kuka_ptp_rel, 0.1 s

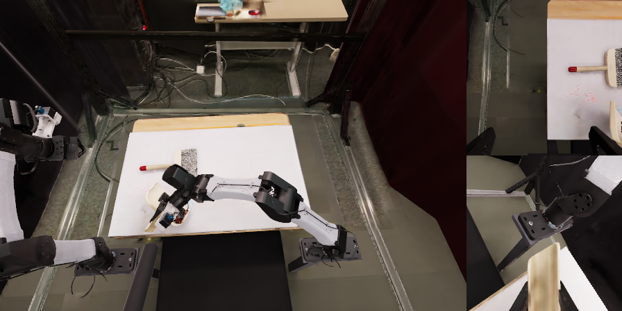R joints 69 140 110 -10 -49 -70, 104 212 115, -52 74 -42, 51 67 54, 26. L joints 13 78 98 -84 6 11, 277 446 318, 45 0 -89, 1 -100 1, 94. Camera -131 -48 920, 52 -2 -85, -5 -100 -1

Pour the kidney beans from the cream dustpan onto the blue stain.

R: PTP_REL {A1 -0.17, A2 0.06, A3 -0.08, A4 0.44, A5 -0.50, A6 0.56}
R: GRIP(15.6)
L: GRIP(94.4)
